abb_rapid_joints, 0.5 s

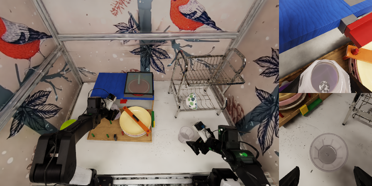R joints -1 35 23 -38 -26 -29, 200 -234 112, 57 43 -70, 60 -80 0, 89. L joints -2 88 45 -1 21 22, 395 234 105, 65 -37 -66, -52 -85 -4, 69. Camera -48 61 797, 64 0 -77, -1 -100 -1
T_ROB_R: MoveAbsJ [-1.1,35.4,22.8,-38.1,-25.9,-28.7], vmax, fine, tool0;
T_ROB_R: g_MoveTo 89.5;
T_ROB_L: MoveAbsJ [-2.1,88.3,45.2,-1.2,20.9,21.7], vmax, fine, tool0;
T_ROB_L: g_MoveTo 68.7;

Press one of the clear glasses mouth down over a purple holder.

T_ROB_R: g_MoveTo 90.4;
T_ROB_L: MoveAbsJ [-2.0,89.3,44.8,-2.9,20.1,21.2], vmax, fine, tool0;
T_ROB_L: g_MoveTo 58.1;
